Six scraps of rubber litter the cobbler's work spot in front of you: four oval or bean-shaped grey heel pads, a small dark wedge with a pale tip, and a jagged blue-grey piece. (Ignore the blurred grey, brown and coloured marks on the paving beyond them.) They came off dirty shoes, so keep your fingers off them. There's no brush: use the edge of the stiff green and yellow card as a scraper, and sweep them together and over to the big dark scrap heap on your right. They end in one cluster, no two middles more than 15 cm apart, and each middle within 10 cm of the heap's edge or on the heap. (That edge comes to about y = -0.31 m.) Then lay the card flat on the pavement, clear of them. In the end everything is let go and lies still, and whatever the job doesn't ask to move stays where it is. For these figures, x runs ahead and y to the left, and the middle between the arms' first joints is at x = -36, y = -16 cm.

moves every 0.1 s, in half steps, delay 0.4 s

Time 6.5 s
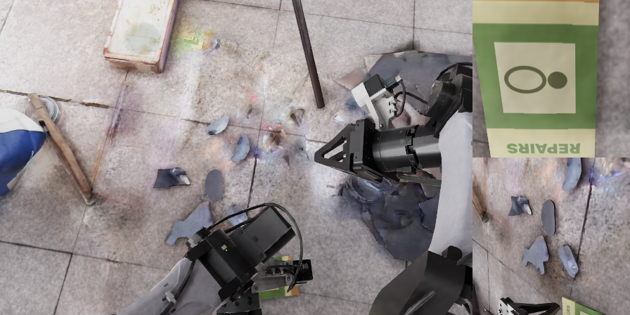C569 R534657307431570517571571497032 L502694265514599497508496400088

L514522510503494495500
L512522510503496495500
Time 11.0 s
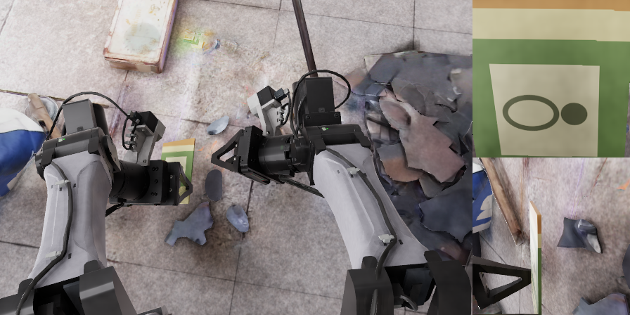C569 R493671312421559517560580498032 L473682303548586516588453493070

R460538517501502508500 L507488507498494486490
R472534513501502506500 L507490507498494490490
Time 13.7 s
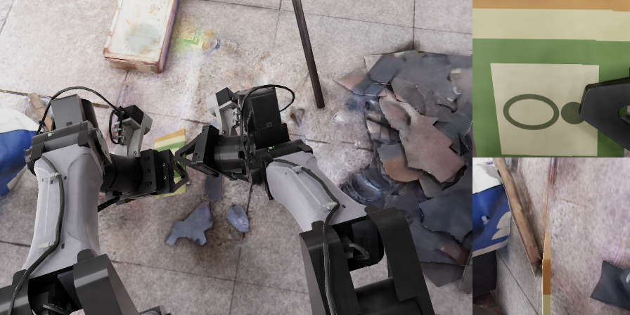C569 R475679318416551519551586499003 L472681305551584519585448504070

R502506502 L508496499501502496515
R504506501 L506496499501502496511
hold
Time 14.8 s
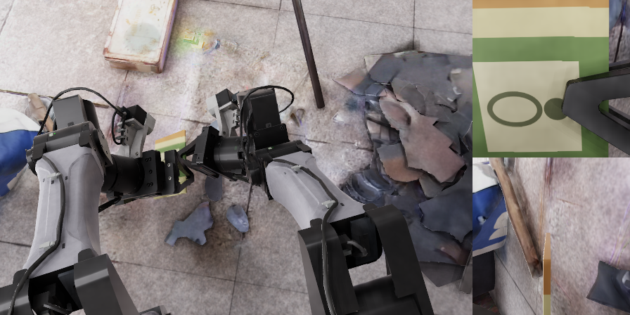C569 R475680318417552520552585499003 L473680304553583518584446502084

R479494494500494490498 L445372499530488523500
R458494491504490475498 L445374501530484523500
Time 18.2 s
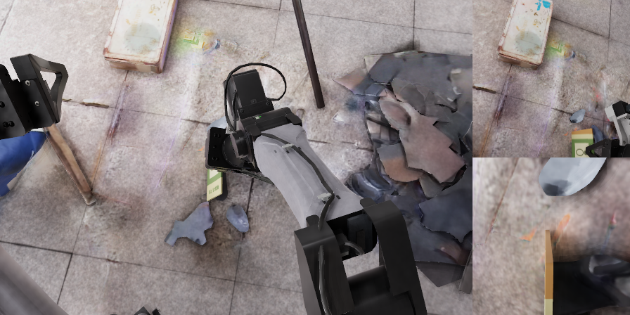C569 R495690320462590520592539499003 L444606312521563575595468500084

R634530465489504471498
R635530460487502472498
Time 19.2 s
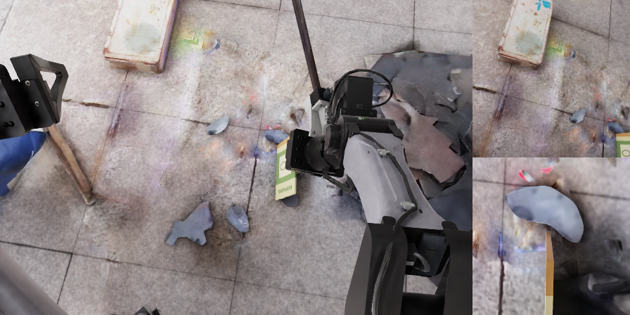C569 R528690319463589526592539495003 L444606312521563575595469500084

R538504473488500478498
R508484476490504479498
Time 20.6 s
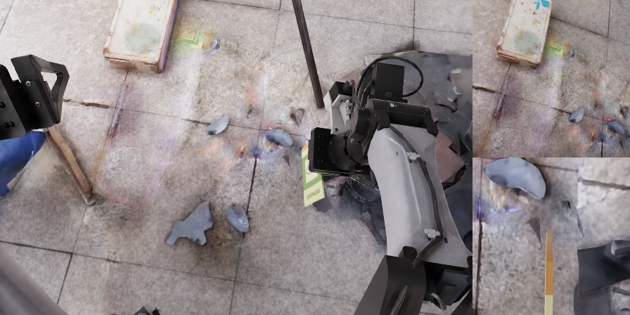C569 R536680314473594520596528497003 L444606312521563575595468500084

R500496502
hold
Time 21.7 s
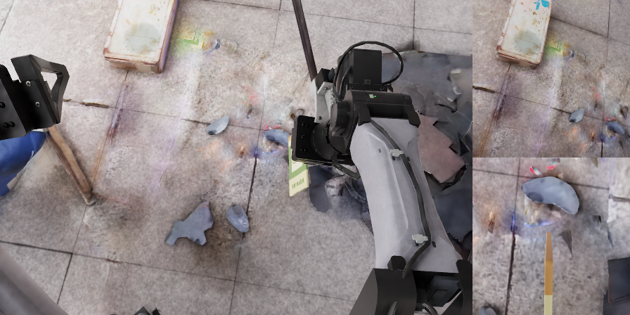C569 R527675319473594522596529497003 L444606312521563575595468500084

R371528601501516506498
R371534597501514504498
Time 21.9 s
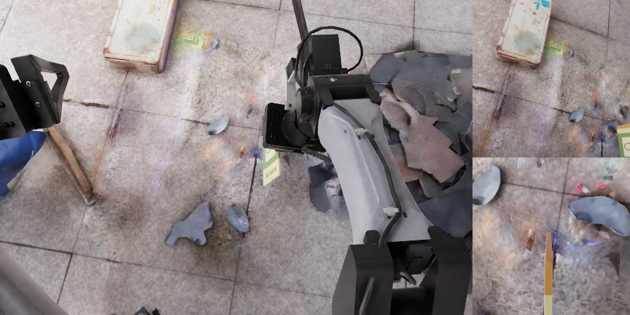C569 R515676324471593520595530497003 L444606312521563575595468500084

R394554579498512502498
R419576559494512501498
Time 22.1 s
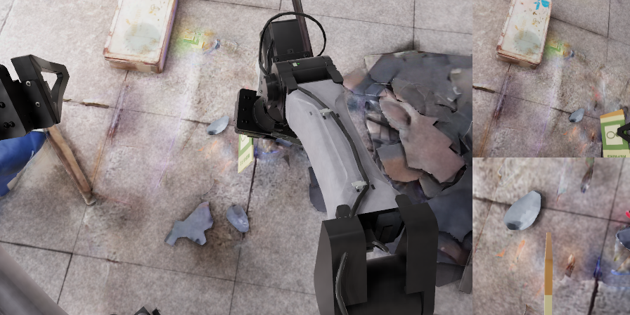C569 R504676331470593521595532495003 L444606312521563575595468500084

R468592528492510499498
R499594516493508497498
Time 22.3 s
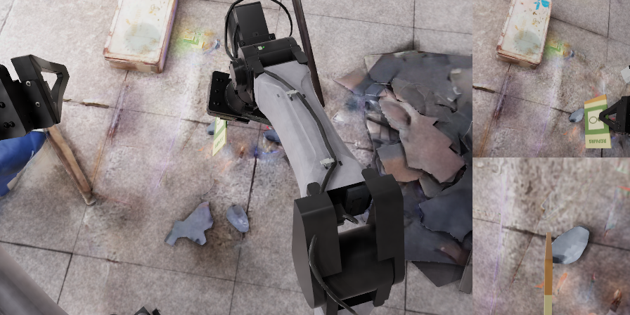C569 R493676340469592523594534494003 L444606312521563575595468500084

R516582511498506498498
R520582513
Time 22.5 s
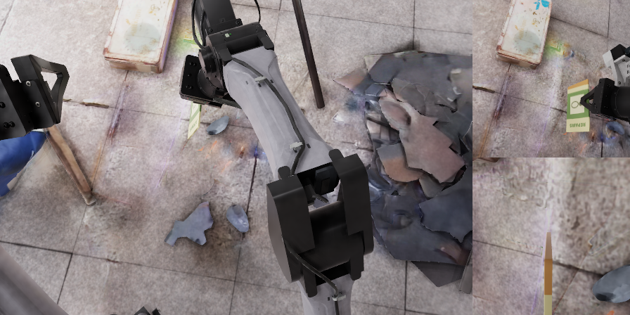C569 R483677346467591525593536493003 L444606312521563575595468500084

R534580510497506494498
R546572510496510490498
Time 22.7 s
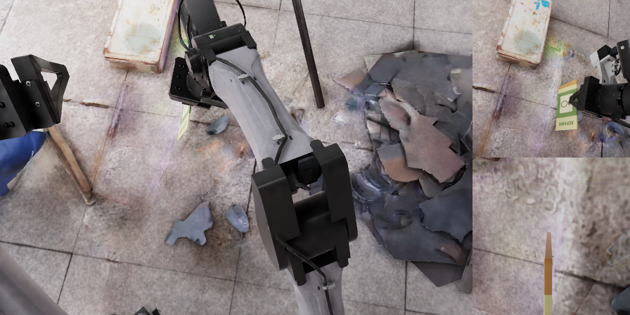C569 R480681347468592523593535491003 L444606312521563575595468500084

R562564506494516487498
R577560497491522483498
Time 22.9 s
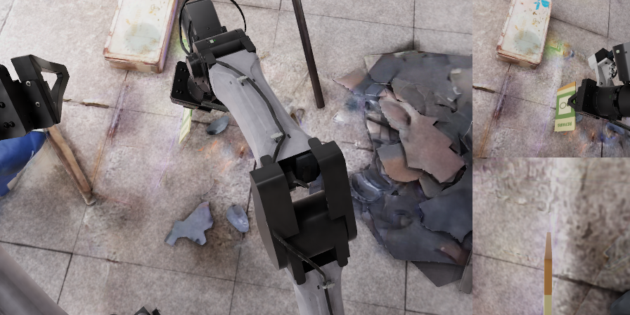C569 R481684347468592523593535490003 L444606312521563575595468500084

R585552489491528485498
R598548481494534487498
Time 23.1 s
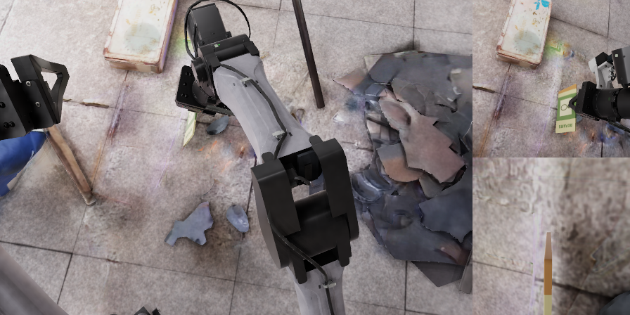C569 R483687347469592522593534488003 L444606312521563575595468500084

R617546472493542485498
R624546466491546485498
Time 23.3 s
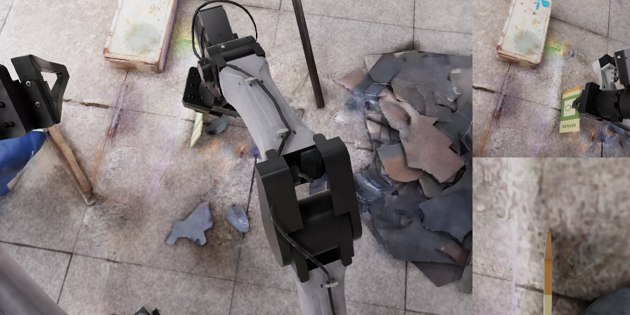C569 R486689347471593522593532485003 L444606312521563575595468500084

R617544460491548485498
R610544455492548487498
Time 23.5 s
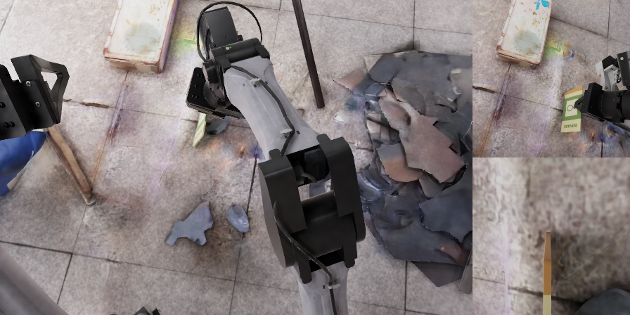C569 R489689347472593524593533482003 L444606312521563575595468500084

R605542449492548487498
R602542446490548488498
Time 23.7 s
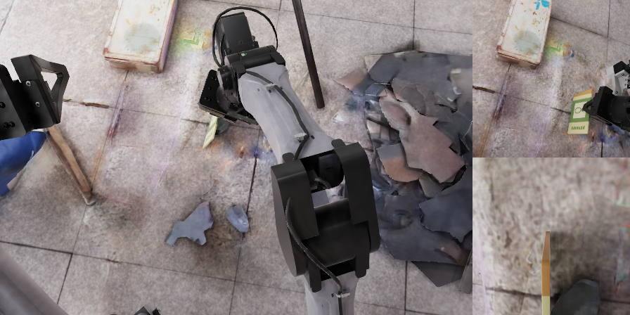C569 R495689345474593526591533473003 L444606312521563575595468500084

R599540440490542488498
R597540437490536490498
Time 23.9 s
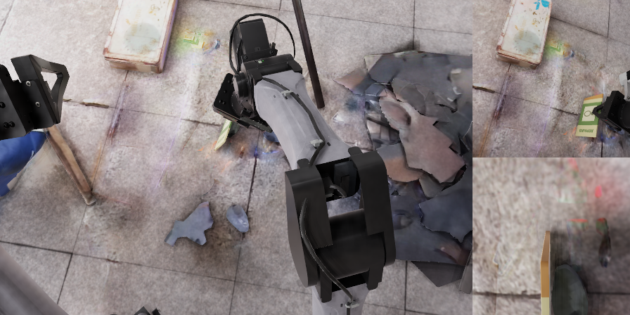C569 R502689343477593528588533464003 L444606312521563575595468500084

R596540433490526490498
R594538431490516490498
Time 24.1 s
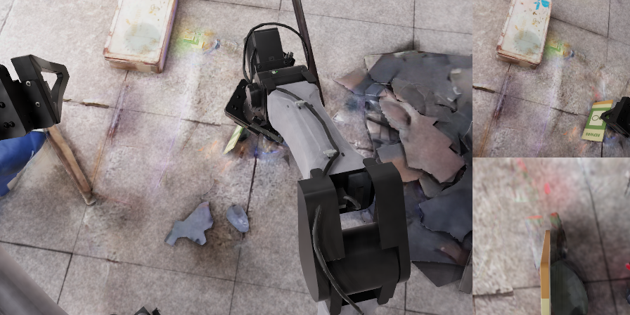C569 R508690340480593530584532456003 L444606312521563575595468500084

R592538431490504490498
R587538430490492490498
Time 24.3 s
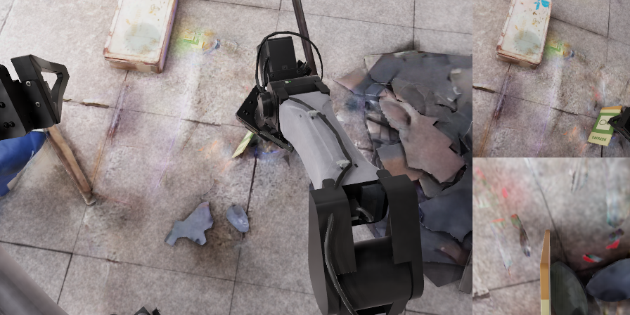C569 R513690336483593532579532448003 L444606312521563575595468500084

R586536432490478490498
R582536433490466490498
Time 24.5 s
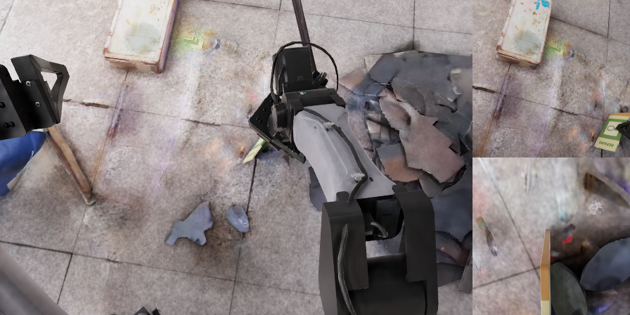C569 R519690333485593533576532443003 L444606312521563575595468500084

R574536434490464490498
R564536434488466492498
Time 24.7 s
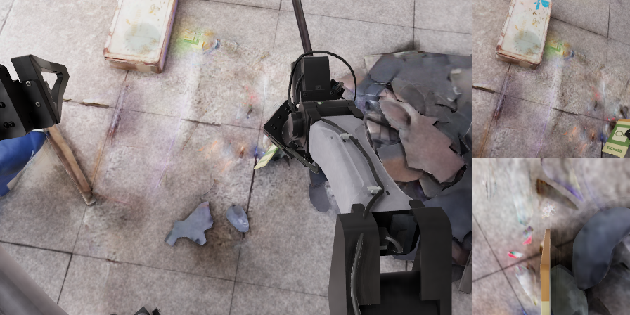C569 R525690329486593533574532441003 L444606312521563575595468500084

R546532439486474492498
R533530446487480494498
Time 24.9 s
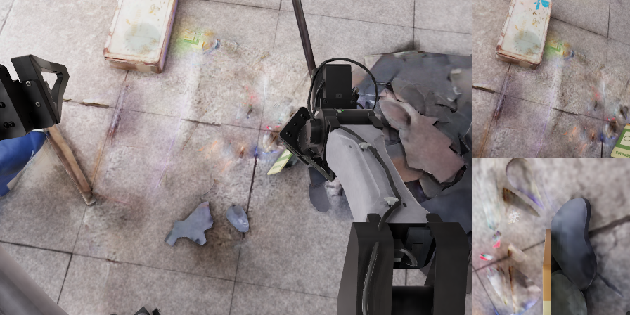C569 R532690326486593533576532443003 L444606312521563575595468500084

R497508460489486494498
R469488473493490493498
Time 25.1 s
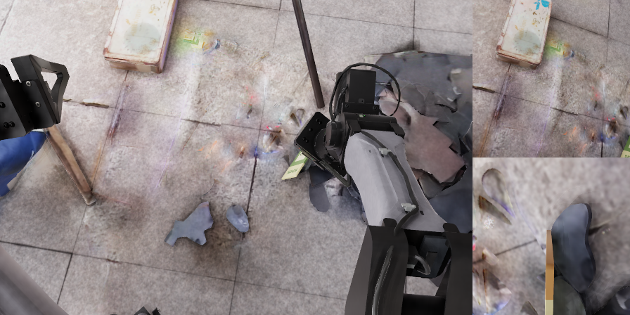C569 R538690324485593534579532448003 L444606312521563575595468500084

R455446485495492493498
R448406503497496496498
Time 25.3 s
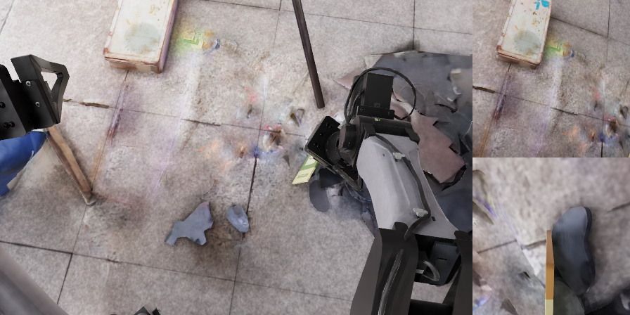C569 R541690323484593533582531451003 L444606312521563575595468500084

R467420510
R488456502
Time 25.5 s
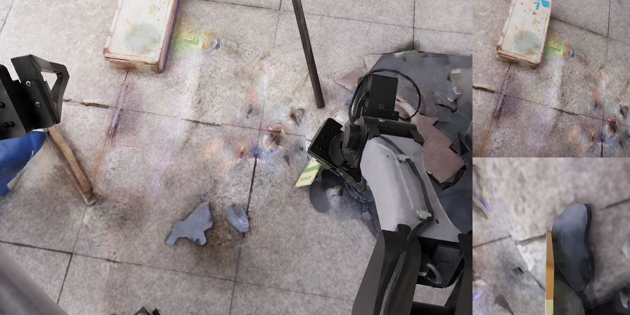C569 R542689321484593532583530453003 L444606312521563575595468500084

R501502482492504499498
R503520479488502500498
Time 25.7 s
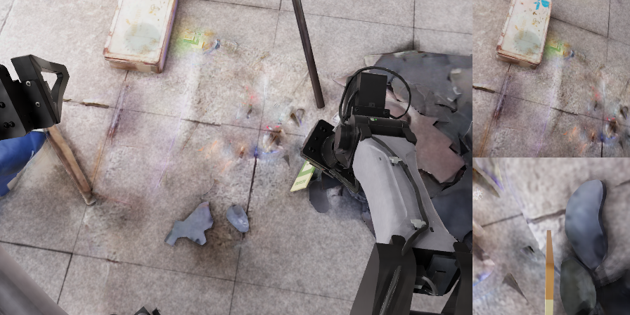C569 R537685320485594530585528455003 L444606312521563575595468500084

R502516489494500499498
R502514498
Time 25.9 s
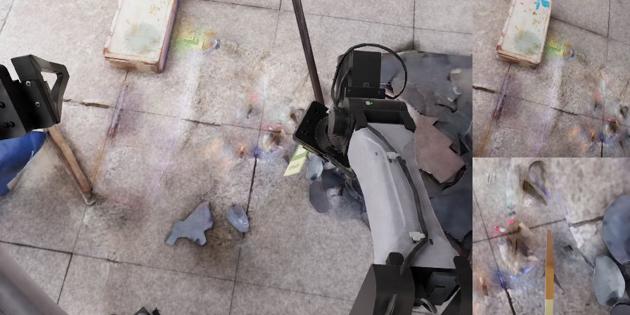C569 R534676324485593534585530457003 L444606312521563575595468500084

R500512500
R500512500
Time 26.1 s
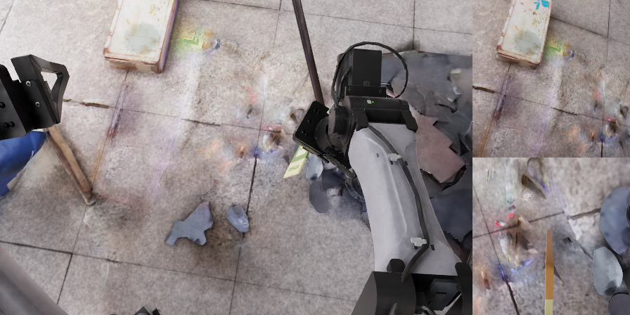C569 R534676322485594532585529455003 L444606312521563575595468500084

R500512500
R500508502
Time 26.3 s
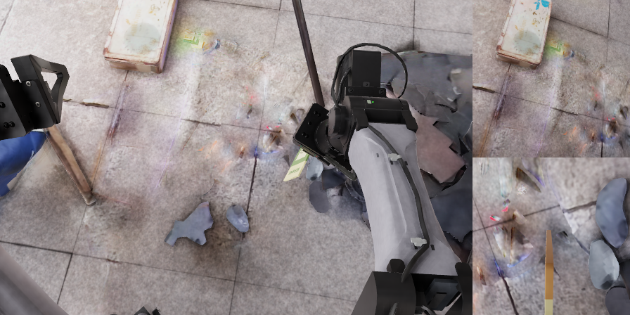C569 R534676321485594530585528455003 L444606312521563575595468500084

R501506506
R499502508
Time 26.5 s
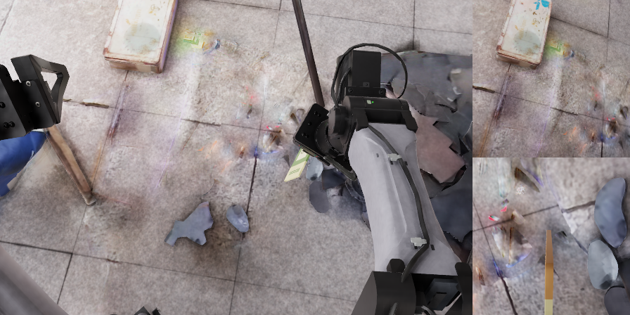C569 R534676321485594530585528454003 L444606312521563575595468500084

R499502508
R499502508
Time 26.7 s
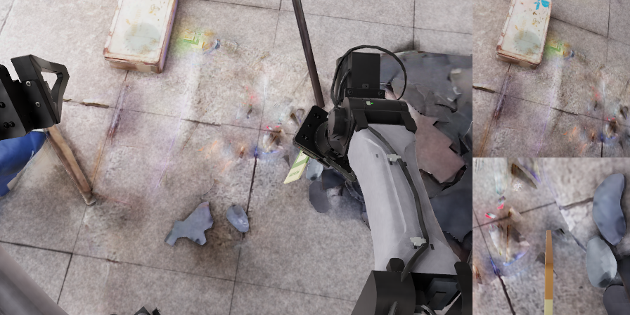C569 R534677320485595529585527454003 L444606312521563575595468500084

R499500506
R501498504
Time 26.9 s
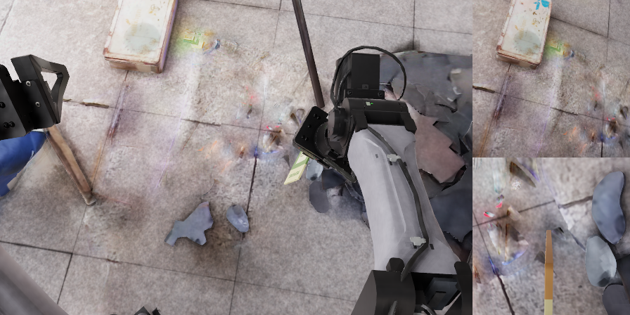C569 R534677320485595529585527454003 L444606312521563575595468500084

hold
hold
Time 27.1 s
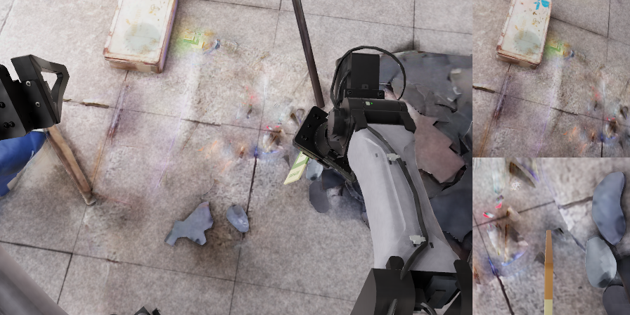C569 R534677320485595529585527454003 L444606312521563575595468500084

hold
R468500491500496500498
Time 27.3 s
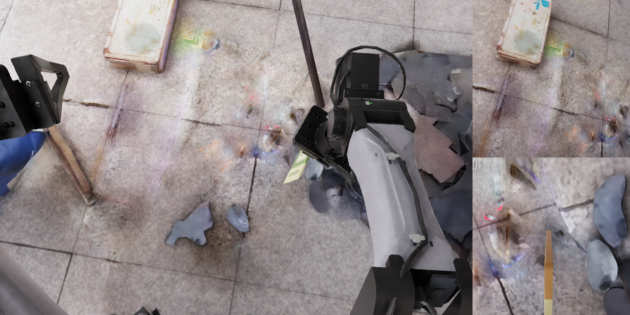C569 R534677321485594529585528454003 L444606312521563575595468500084

R440502484500494502498
R397502469501492504498
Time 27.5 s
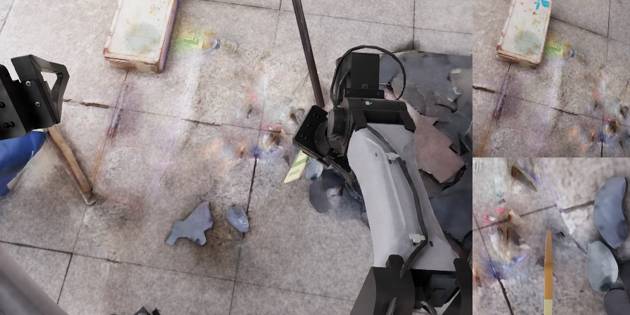C569 R534677321485594530585528454003 L444606312521563575595468500084

R370496462505492505498
R359484461509496505498
R360476465511498506498
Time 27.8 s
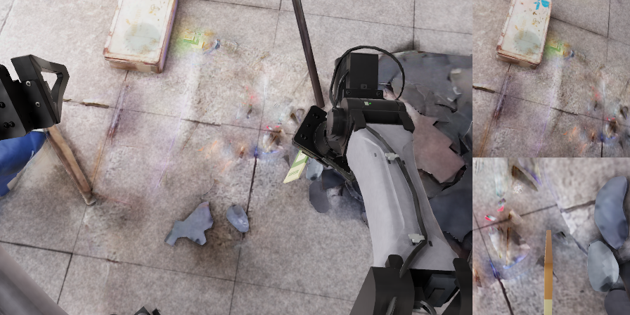C569 R533678320485594529585527456003 L444606312521563575595468500084

R363476471512502508498
R367480468510504508498
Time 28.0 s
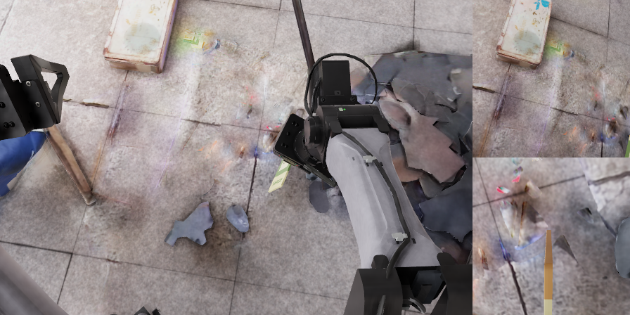C569 R523681317483595525588526460003 L444606312521563575595468500084

R364484467508504509498
R364486467507504507498
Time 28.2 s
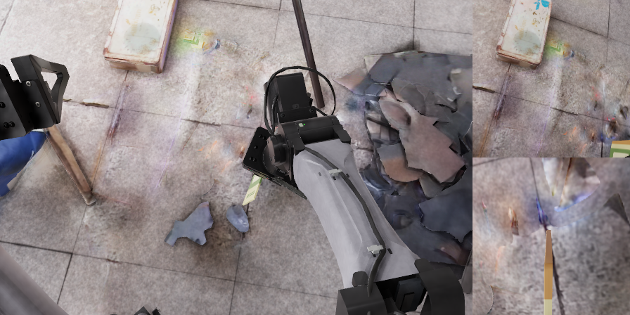C569 R510682313481595524590527466003 L444606312521563575595468500084

R363490471505504507498
R358490478507504507498
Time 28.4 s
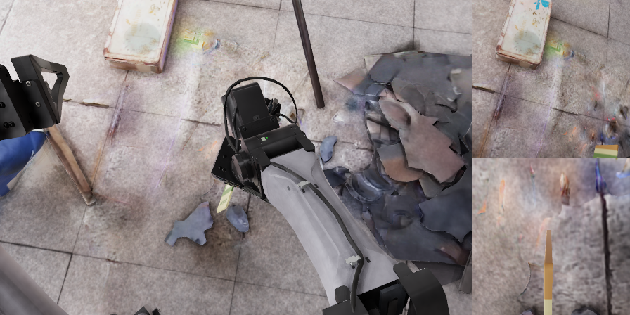C569 R498681310479595525591528470003 L444606312521563575595468500084

R397508493508508509498
R440528502508512509498
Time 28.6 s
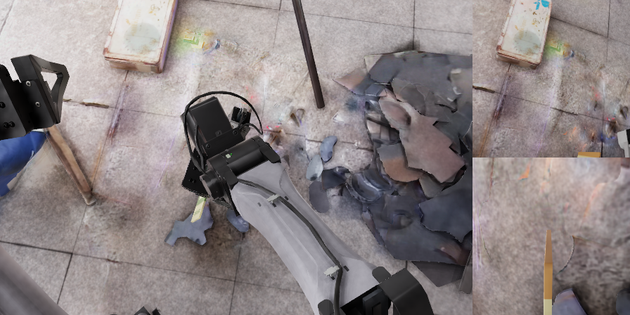C569 R487681305477594525592530474003 L444606312521563575595468500084

R484534513507514507498
R506538513505514503498
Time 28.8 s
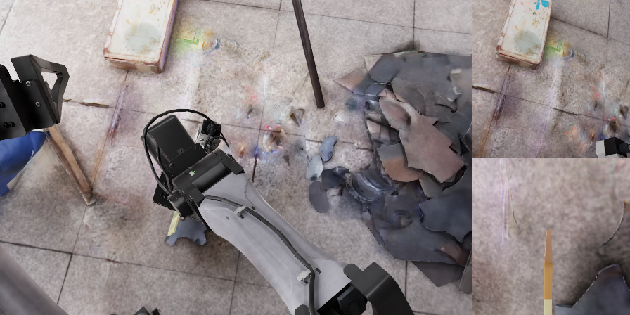C569 R476683300476594523593529477003 L444606312521563575595468500084

R515534507502510502498
R518530509502508502498
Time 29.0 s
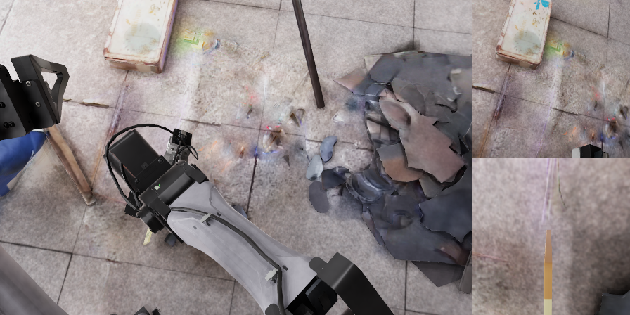C569 R466684298474594524593531480003 L444606312521563575595468500084

R536528506499506496498
R553534503496504490498
